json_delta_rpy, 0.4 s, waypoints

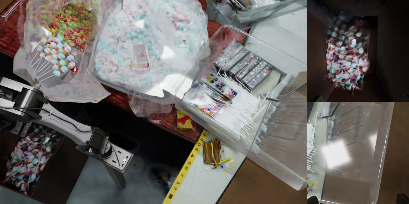R 273 -347 323, 47 2 -88, 1 -100 -2, 92. L -55 690 -41, 25 1 -97, 13 -99 2, 91. Camera -204 -4 1095, 40 20 -90, 46 -89 0

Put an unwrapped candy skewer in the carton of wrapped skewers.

{"done": true}
